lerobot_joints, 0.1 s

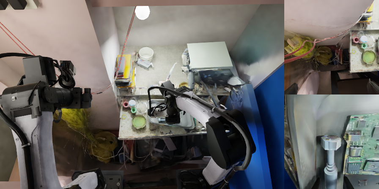R joints 24 105 67 -54 0 -64, 287 -105 -3, -1 0 -100, 100 -5 -1, 27. L joints 12 76 98 -85 7 11, 272 265 273, 47 -3 -88, -2 -100 2, 92. Camera 6 26 784, 48 1 -88, -1 -100 -2
{"right_j1.pos": 23.8, "right_j2.pos": 104.7, "right_j3.pos": 67.2, "right_j4.pos": -53.7, "right_j5.pos": 0.3, "right_j6.pos": -63.5, "right_grip.pos": 30, "left_j1.pos": 11.6, "left_j2.pos": 76.4, "left_j3.pos": 98.1, "left_j4.pos": -84.8, "left_j5.pos": 7.3, "left_j6.pos": 10.9, "left_grip.pos": 100}

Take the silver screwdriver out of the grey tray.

{"right_j1.pos": 23.7, "right_j2.pos": 105.2, "right_j3.pos": 67.1, "right_j4.pos": -53.7, "right_j5.pos": 0.2, "right_j6.pos": -63.7, "right_grip.pos": 30, "left_j1.pos": 11.6, "left_j2.pos": 76.4, "left_j3.pos": 98.1, "left_j4.pos": -84.8, "left_j5.pos": 7.3, "left_j6.pos": 10.9, "left_grip.pos": 100}
